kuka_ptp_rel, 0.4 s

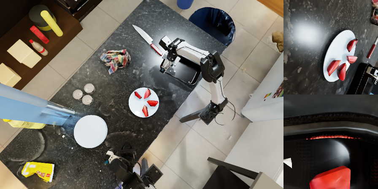R joints -3 127 96 -59 0 -103, 418 -335 22, -1 0 -100, 99 16 -1, 22. L joints -1 45 33 -36 29 -63, 233 225 163, 58 -50 -65, 51 -40 76, 19. Camera 213 137 1143, 16 -16 -97, -71 -71 0

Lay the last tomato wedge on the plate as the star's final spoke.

R: PTP_REL {A1 0.13, A2 -1.41, A3 2.88, A4 -4.34, A5 0.00, A6 0.13}
R: GRIP(18.0)
L: GRIP(19.8)
